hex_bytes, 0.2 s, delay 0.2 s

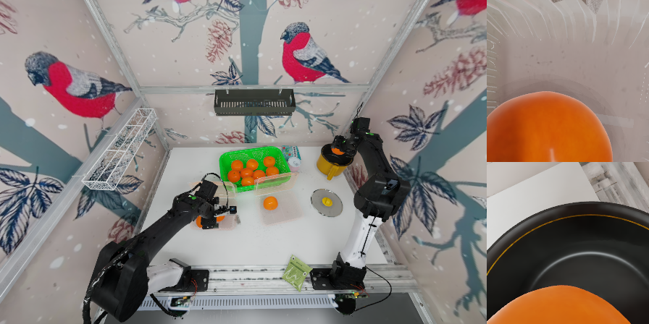R 511 622 614, 17 78 60, 90 12 -41, 69. L -134 729 287, 18 96 21, 5 20 -98, 84. Camera 804, -1 77 64, 100 1 0

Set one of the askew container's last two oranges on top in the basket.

7D58069058027DA7965628037FD88B7FE80980117C
